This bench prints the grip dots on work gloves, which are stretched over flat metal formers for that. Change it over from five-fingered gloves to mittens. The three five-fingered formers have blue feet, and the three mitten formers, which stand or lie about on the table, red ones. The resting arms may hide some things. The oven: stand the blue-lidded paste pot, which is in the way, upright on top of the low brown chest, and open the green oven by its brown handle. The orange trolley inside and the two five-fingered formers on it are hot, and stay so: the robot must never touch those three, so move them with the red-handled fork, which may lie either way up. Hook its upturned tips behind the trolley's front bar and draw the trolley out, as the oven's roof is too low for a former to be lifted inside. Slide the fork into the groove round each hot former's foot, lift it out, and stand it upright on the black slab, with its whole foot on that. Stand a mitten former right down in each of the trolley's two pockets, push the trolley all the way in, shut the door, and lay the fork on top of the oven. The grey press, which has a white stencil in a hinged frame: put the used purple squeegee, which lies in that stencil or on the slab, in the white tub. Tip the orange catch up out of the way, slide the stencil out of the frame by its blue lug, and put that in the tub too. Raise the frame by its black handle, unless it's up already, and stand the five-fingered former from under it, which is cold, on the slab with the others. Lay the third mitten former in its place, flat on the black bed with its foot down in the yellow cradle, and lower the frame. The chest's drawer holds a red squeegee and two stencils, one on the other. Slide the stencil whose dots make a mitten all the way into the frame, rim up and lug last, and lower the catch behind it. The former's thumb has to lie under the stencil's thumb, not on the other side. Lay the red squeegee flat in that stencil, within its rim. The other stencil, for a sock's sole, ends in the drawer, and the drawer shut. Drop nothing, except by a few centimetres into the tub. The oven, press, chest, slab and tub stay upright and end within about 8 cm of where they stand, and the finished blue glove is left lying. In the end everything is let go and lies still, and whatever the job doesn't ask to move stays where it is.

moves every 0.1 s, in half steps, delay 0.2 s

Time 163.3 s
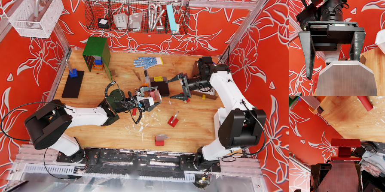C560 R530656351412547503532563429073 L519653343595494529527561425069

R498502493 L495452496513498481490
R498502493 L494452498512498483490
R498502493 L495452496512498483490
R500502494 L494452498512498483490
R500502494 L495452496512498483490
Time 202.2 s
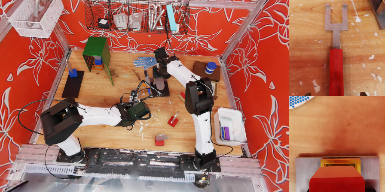C560 R526700406493592539600505506044 L489702350508574567599500488050

R511516468465502505490
R509518480469504504490
R507520486476504502490
R508520490482504502490
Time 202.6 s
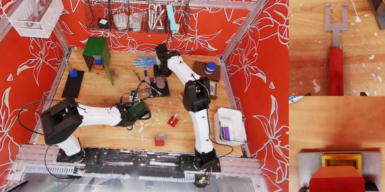C560 R526698406489595529599509505044 L489702350508574567599500488050

R507520492485504501490
R508518496487502500490
R508520496489502501490
R510522491490502499490
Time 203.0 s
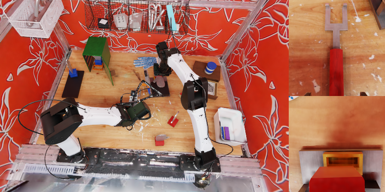C560 R526698406488596524599511505044 L489702350508574567599500488050

R506518489492502499490
R501512492496500499490
R500512494
R500512494
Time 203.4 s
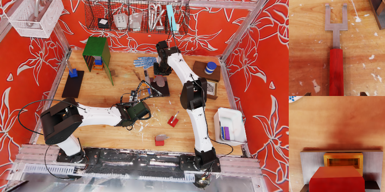C560 R526698406487596523599512504044 L489702350508574567599500488050

R502510494
R502510494
R502510494
R502510494
R502510494
R501508496
R501506498
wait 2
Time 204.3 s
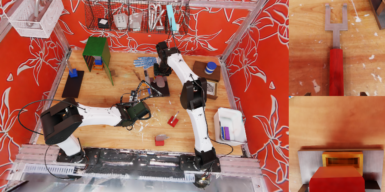C560 R526699406488597522599512504044 L489702350508574567599500488050

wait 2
R501494509508502501490
R500484519516504503490
R500484517514504503490
R500472519516504501490
R505474516515502501490
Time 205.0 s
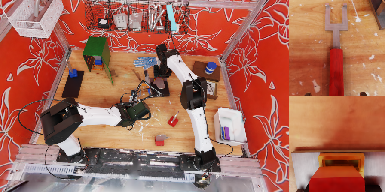C560 R526703405488597521599512504044 L489702350508574567599500488050

R510480514511502499490
R512474519515500499490
R515468524518498498490
R510468527523498495490
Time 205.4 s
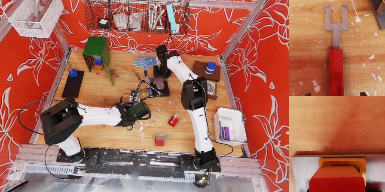C560 R526704406487596524599512504044 L489702350508574567599500488050

R505466534530498493490
R505466535537498490490
R504466537545500486490
R507466536548502483490
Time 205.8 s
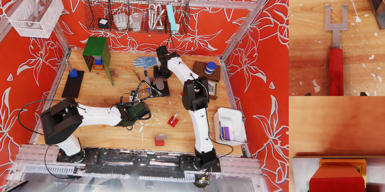C560 R526704406487595528599513504044 L489702350508574567599500488050

R507468536548502483490
R505474527539502484490
R506480519532500486490
R506484513525500488490
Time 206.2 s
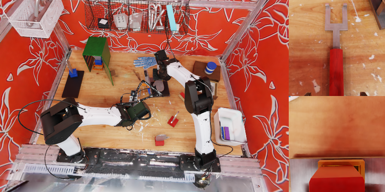C560 R526704406491592539600507506044 L489702350508574567599500488050

R506488508521500488490
R507486511514500490490
R507486511511500491490
R507492509506500494490
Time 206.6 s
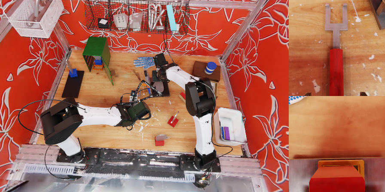C560 R526704405495588548600502506044 L489702350508574567599500488050

R508498507505500493490
R509504505502500494490
R509510503500500494490
R509514503498500493490
R508514503498500493490
R508514503498500493490
R508512503498500495490
R508512503498500493490
R508512503498500493490
R506512502498500493490
R508514503498500493490
R508512503498500495490
R508512503498500493490
R506514502498500493490
R506512502498500493490
R508512503498500493490
R508512503498500493490
R506486500501500496490
R506458500504498499490
R509474493489500501490
R509490486478500503490
R508492490480502504490
R508502494478502503490
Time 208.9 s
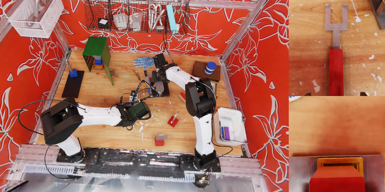C560 R526703404495589546600502507044 L489702350508574567599500488050

R510516491473502504490
R508516490471502505490
R510510489471502505490
R512504485471502505490
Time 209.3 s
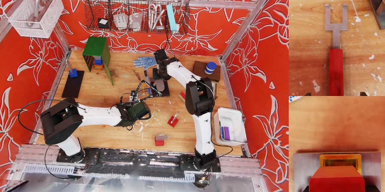C560 R526701404493592538600505506044 L489702350508574567599500488050

R510504482468502506490
R508506490475502506490
R506508494480502504490
R505508498486502504490
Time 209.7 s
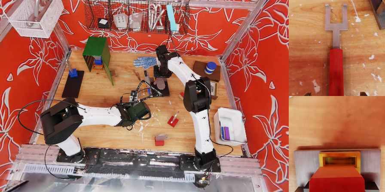C560 R527700405490595529599509505044 L489702350508574567599500488050

R504506501489502502490
R502504505492502504490
R504506506493502502490
R506510500494502500490
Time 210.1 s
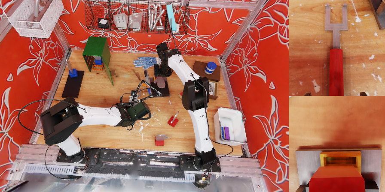C560 R527699406488596524599511504044 L489702350508574567599500488050

R503508497
R498506495496500499490
R499506497
R498504499
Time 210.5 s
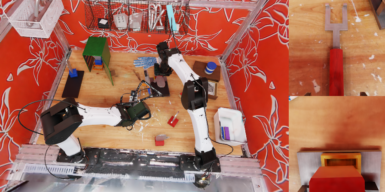C560 R527699406488596524599512504044 L489702350508574567599500488050

R500504500
R500506500
R500506500
R500504500
R500506500
R500504500
R501506498
R500504500
R500506500
R500506500
R502504501
R499516504499502502490
R495526509
R495532509
R495532507
R498536506499500502490
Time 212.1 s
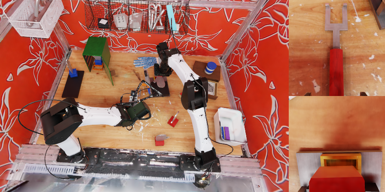C560 R527699406488596524599512504044 L489702350508574567599500488050

R499538504
R504510512507500498490
R510478525518498498490
R507472530523498495490
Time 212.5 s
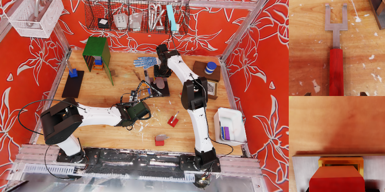C560 R527703406487596524599512503044 L489702350508574567599500488050

R502466537529498495490
R500466538539498490490
R500464542547500487490
R503466541552500484490
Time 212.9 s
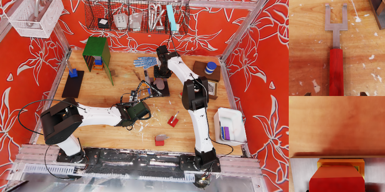C560 R527704406487596526599512504044 L489702350508574567599500488050

R501468540550502483490
R502476530543500485490
R503480522534500486490
R503486516527498488490
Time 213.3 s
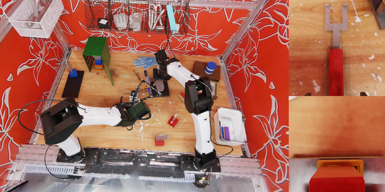C560 R526704406491592538600507506044 L489702350508574567599500488050

R502488513520498490490
R503486516516500491490
R503486516513500492490
R504494512509500493490
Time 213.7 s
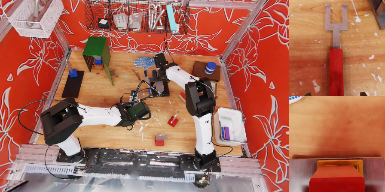C560 R526704405495588547600502506044 L489702350508574567599500488050

R505498510506500494490
R507504509504500495490
R506510506501500496490
R508516503499500496490
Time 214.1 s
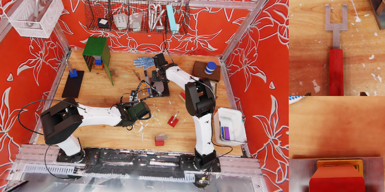C560 R526704405496588548600501506044 L489702350508574567599500488050

R506516502
R506516502
R506516502
R506516502
R504516501
R504516501
R504516501
R506516502
R506516502
R504516501
R504516501
R504516501
R506516502
R504516501
R502488501501498498490
R502460501503498499490
R505476493491500501490
R508492488480500504490
R508494490480500504490
R506496494478502507490
R506496489476502509490
R501488490473502510490
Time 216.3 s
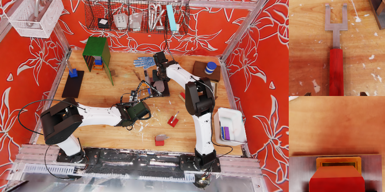C560 R527704404496590542600502506044 L489702350508574567599500488050

R503488486473502510490
R502488482471502509490
R503488478469502510490
R503486486475504510490
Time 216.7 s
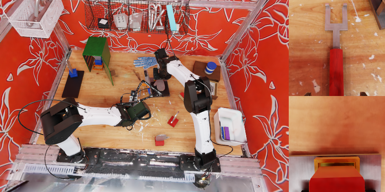C560 R527703405493594534600505506044 L489702350508574567599500488050

R503486492482504509490
R502486494487504508490
R500484500491504507490
R499486502493504508490
